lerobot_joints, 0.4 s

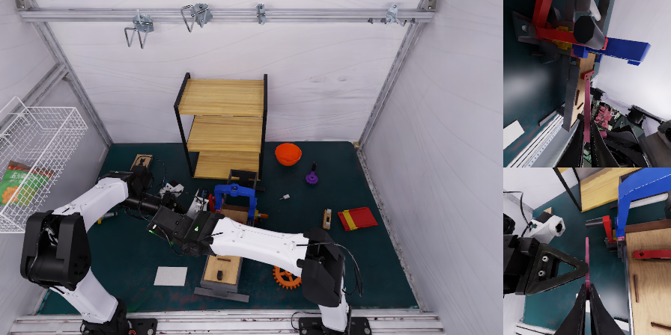R joints 70 109 98 -48 32 75, 242 107 190, 65 24 -73, -10 -91 -39, 6. L joints -6 98 70 -65 65 -7, 276 124 168, -11 -90 -42, 12 -43 89, 9. Camera -139 -67 873, 66 0 -75, -1 -100 0
{"right_j1.pos": 70.4, "right_j2.pos": 108.5, "right_j3.pos": 97.8, "right_j4.pos": -48.1, "right_j5.pos": 31.7, "right_j6.pos": 75.3, "right_grip.pos": 7, "left_j1.pos": -5.8, "left_j2.pos": 98.1, "left_j3.pos": 69.7, "left_j4.pos": -64.9, "left_j5.pos": 65.1, "left_j6.pos": -7.0, "left_grip.pos": 10}

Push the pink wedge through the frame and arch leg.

{"right_j1.pos": 70.4, "right_j2.pos": 108.5, "right_j3.pos": 97.6, "right_j4.pos": -47.8, "right_j5.pos": 31.7, "right_j6.pos": 75.1, "right_grip.pos": 0, "left_j1.pos": -5.8, "left_j2.pos": 98.1, "left_j3.pos": 69.7, "left_j4.pos": -64.8, "left_j5.pos": 64.9, "left_j6.pos": -7.1, "left_grip.pos": 24}
